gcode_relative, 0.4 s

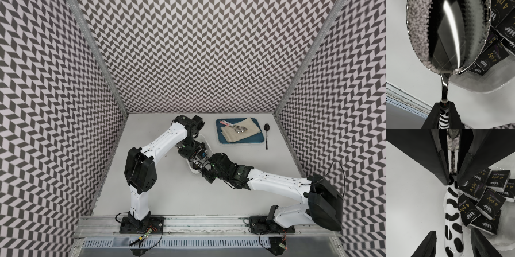R 232 17 138, 47 57 -67, 78 -63 1, 41. L 276 70 155, -12 -13 -98, 77 -64 -1, 12. Camera -113 61 881, 63 0 -78, 0 -100 0

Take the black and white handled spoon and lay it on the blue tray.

T1 G91 G1 X0.2 Y0.0 Z0.2 A0.1 B0.1 C0.0 S39.6
T2 G91 G1 X-0.7 Y-0.3 Z-0.1 A0.0 B0.0 C0.0 S0.0
